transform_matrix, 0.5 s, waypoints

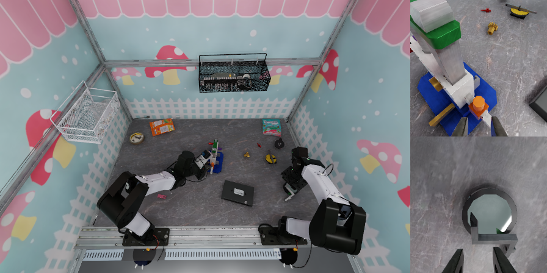R 220 -385 76, 13 -20 -97, -84 -54 0, 31. L 312 24 93, 48 -72 -51, -83 -56 1, 24. Camera -125 46 876, 63 -1 -78, -1 -100 0
right matrix: 0.519 -0.845 0.129 0.220 -0.821 -0.535 -0.200 -0.385 0.238 -0.002 -0.971 0.076; gripper: 0.031
left matrix: 0.289 -0.829 0.479 0.312 -0.416 -0.560 -0.717 0.024 0.862 0.008 -0.507 0.093; gripper: 0.024

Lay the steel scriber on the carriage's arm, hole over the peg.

right matrix: 0.512 -0.848 0.138 0.226 -0.819 -0.530 -0.220 -0.388 0.259 0.000 -0.966 0.068; gripper: 0.032
left matrix: 0.288 -0.829 0.480 0.311 -0.415 -0.560 -0.717 0.024 0.863 0.008 -0.506 0.093
